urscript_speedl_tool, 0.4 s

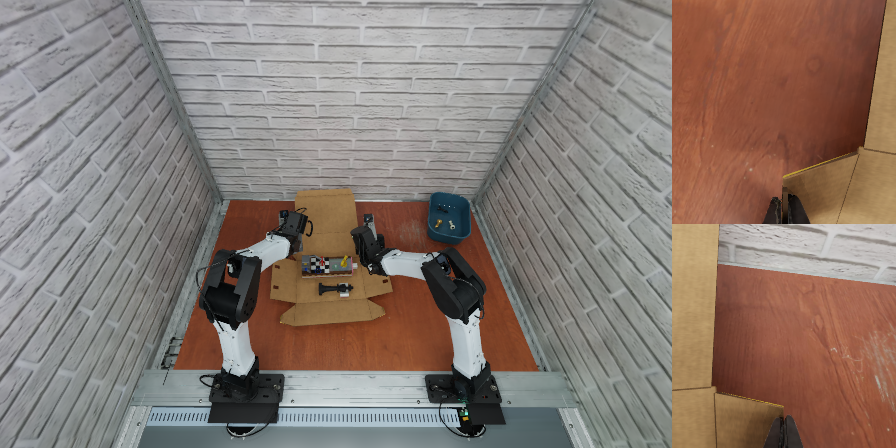R 138 819 609, 15 50 85, 98 -17 -7, 3. L -180 821 577, -30 76 57, 95 17 27, 3. Camera 901, 1 78 63, 100 -1 0

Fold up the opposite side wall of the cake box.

speedl(in_tool([0.001, 0.000, 0.000, 0.00, 0.00, 0.00]), a=5) # right
rq_move(255) # right
speedl(in_tool([-0.001, 0.001, -0.002, 0.00, 0.00, 0.00]), a=5) # left
rq_move(255) # left
